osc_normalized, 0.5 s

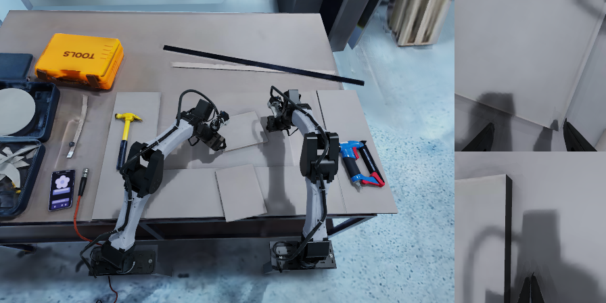R 540 -239 12, 31 37 -88, 28 -92 -29, 0. L 459 -15 30, 12 -49 -86, -75 -62 25, 68. Camera -88 -24 985, 46 -3 -89, -3 -100 1

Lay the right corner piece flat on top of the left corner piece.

[0.000, 0.002, -0.001, -0.001, -0.003, -0.001, 1.00, -0.004, 0.001, -0.001, -0.005, 0.004, -0.002, -0.45]
